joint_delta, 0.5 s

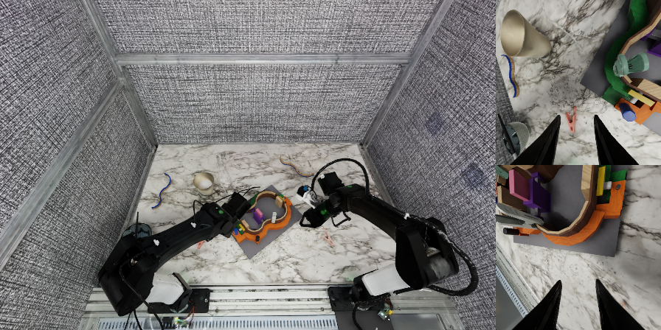R joints 16 87 54 -46 -26 -19, 253 -154 80, 5 46 -89, 62 -71 -34, 45. L joints -43 79 50 -48 -27 -13, 245 179 101, 46 19 -87, -37 -85 -38, 45. Camera -127 75 880, 64 -1 -77, -1 -100 0

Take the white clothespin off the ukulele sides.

R493448401731338416501 L381421346797347398501
